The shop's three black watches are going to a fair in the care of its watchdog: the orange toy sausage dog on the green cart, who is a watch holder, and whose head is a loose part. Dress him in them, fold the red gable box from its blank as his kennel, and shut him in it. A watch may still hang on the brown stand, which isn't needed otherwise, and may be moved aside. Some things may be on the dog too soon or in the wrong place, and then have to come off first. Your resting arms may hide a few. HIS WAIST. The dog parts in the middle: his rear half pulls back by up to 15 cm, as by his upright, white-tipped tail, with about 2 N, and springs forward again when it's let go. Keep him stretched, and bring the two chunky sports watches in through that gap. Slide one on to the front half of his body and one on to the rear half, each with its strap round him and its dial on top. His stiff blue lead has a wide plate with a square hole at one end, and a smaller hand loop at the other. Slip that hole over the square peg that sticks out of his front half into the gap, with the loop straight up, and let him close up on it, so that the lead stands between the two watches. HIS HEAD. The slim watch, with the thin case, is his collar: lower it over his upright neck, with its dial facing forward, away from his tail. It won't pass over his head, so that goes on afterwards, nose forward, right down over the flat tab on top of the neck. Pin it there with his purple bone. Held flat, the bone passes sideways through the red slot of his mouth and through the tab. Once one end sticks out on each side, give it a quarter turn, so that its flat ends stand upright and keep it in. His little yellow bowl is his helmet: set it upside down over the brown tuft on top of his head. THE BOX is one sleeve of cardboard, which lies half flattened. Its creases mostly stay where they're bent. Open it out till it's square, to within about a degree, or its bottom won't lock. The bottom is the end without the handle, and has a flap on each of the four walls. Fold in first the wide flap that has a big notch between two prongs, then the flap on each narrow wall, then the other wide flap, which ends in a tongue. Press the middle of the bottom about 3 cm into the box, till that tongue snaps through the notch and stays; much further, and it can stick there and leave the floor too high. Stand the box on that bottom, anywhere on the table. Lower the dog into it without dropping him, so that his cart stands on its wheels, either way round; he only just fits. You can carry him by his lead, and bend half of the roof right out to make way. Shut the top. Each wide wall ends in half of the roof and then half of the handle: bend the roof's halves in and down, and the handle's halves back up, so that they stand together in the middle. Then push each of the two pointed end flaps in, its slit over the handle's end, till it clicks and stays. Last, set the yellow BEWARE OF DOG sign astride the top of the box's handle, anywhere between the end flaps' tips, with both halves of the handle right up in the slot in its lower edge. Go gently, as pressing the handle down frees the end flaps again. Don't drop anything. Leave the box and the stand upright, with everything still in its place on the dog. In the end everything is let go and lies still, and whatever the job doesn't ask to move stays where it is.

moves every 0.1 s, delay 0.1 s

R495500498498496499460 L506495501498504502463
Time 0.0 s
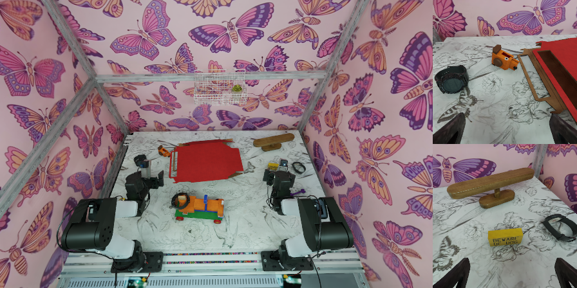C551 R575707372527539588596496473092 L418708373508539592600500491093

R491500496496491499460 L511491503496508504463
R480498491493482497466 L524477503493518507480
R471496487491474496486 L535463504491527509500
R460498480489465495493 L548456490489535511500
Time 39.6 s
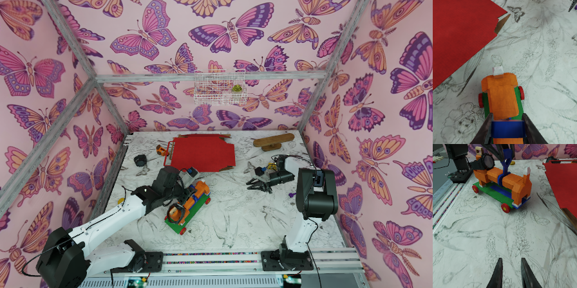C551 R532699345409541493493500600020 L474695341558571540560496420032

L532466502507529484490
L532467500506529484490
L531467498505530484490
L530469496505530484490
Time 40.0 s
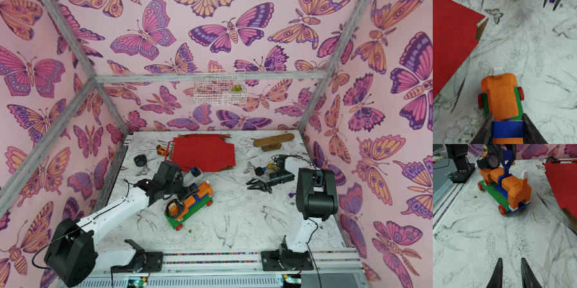C551 R532699345409541493493500600020 L477695341566571526541496409032

L528470495504530484490
L526472494503529484490
L524474494502528484490
L522478493501526484490
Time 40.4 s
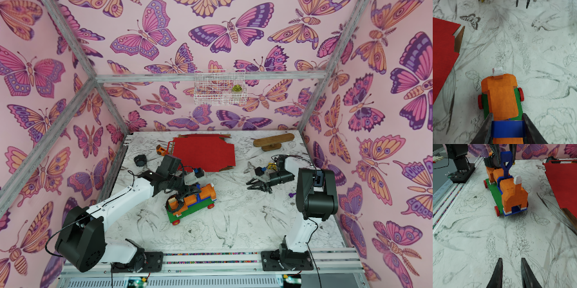C551 R532699345409541493493500600020 L480695340571570509518495402032

L520481493500523484490
L518484493500519484490
L516486494499514485490
L514486495498510487490
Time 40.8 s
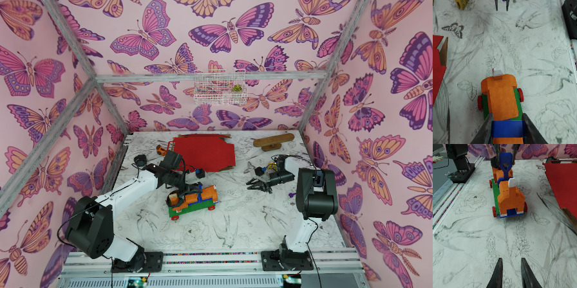C551 R532699345409541493493500600020 L481695340574568499503495400032

L513490496498508488490
L513493496498507489490
L512493496497505489490
L511496497497505490490
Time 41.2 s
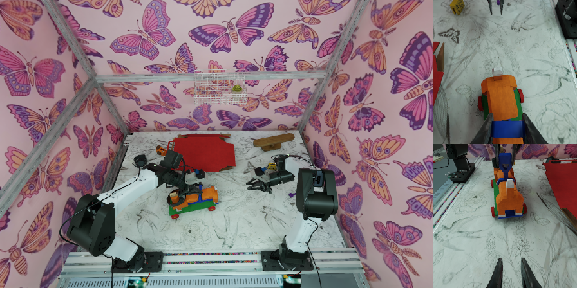C551 R532699345409541493493500600020 L482695339575566497499496400032

L511499497497504490490
L511499497497504490490
L511500497496504491490
L510499497496503491490
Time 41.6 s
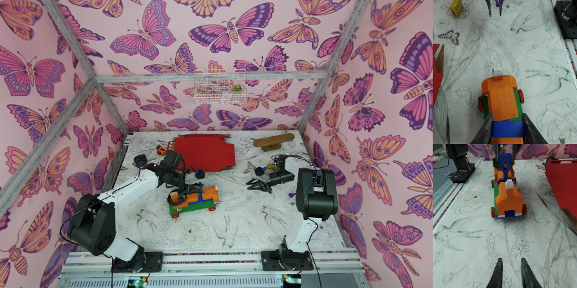C551 R532699345409541493493500600020 L482695339576565496498497400032

R500500500500500500495 L510499497496503492490
R500500500500500500495 L508499497497502493490
R500500500500500500495 L507499497496502493490
R500500500500500500495 L507499497496502493490
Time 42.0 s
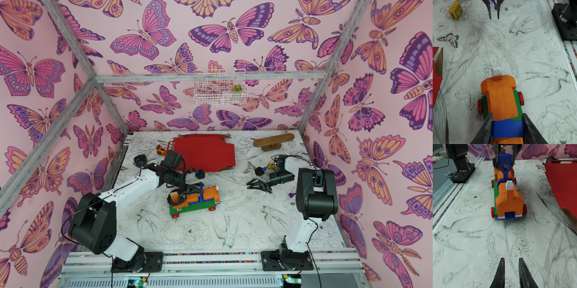C551 R532699345409541493493500600015 L483695339577564495497497400032

R500500500500500500495 L507499497496502494490
R500500500500500500495 L507499497496502494490
R500500500500500500495 L507499497496502494490
R500500500500500500495 L507499497496502494490
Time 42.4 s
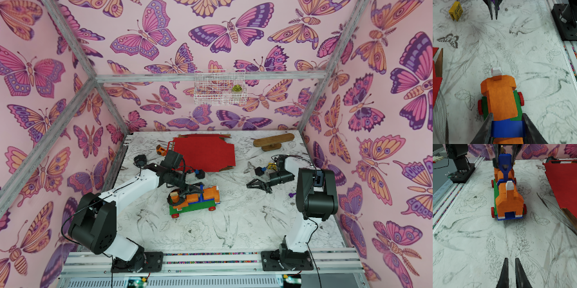C551 R532699345409541493493500600004 L483695339577564495496497400032

R500500500500500500495 L507499497496502494490
L506499497497501495490
L504498497498501496490
L503497498499500497490
